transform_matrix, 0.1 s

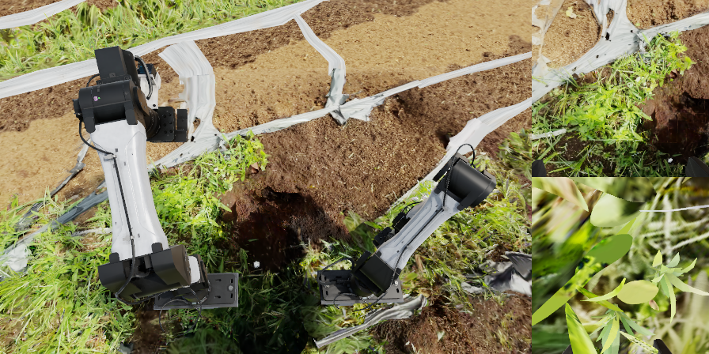R 138 -364 182, 1 -3 -100, -82 -57 1, 47. L 276 252 674, 49 -2 -87, -1 -100 1, 95. Camera -162 44 1237, 49 -2 -87, -3 -100 1
right matrix: 0.572 -0.820 0.013 0.138 -0.819 -0.572 -0.033 -0.364 0.035 0.008 -0.999 0.182; gripper: 0.047
left matrix: 0.873 -0.006 0.488 0.276 0.001 -1.000 -0.015 0.252 0.488 0.014 -0.872 0.674; gripper: 0.095

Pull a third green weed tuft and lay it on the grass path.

right matrix: 0.579 -0.814 0.029 0.153 -0.813 -0.580 -0.052 -0.358 0.059 0.006 -0.998 0.246; gripper: 0.048
left matrix: 0.872 -0.006 0.489 0.276 0.001 -1.000 -0.015 0.252 0.489 0.014 -0.872 0.674
